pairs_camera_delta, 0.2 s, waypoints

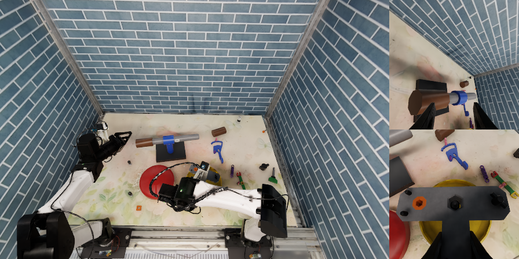R 28 229 749, 27 -5 96, 91 32 -24, 32. L -316 32 823, 48 -48 74, 56 -48 -68, 45. Camera 899, 2 -62 -78

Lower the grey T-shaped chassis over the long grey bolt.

R: position x=+0 y=+2 z=+2 rotation rx=-0.2 ry=+0.1 rz=+0.0 grip=-32 | L: rotation rx=+0.1 ry=-0.1 rz=+0.0 grip=+1
